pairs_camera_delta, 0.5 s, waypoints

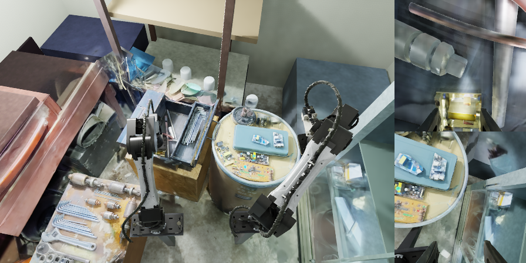R 381 42 792, 21 11 97, 97 -18 -19, 48. L -201 99 1236, -1 48 88, 100 -2 3, 43. Camera 1135, -1 -53 -85

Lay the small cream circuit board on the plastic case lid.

R: position x=+0 y=+0 z=+0 rotation rx=+0.0 ry=-0.1 rz=+0.0 grip=+1 | L: position x=+1 y=+5 z=+6 rotation rx=-0.2 ry=+0.9 rz=-0.6 grip=+1
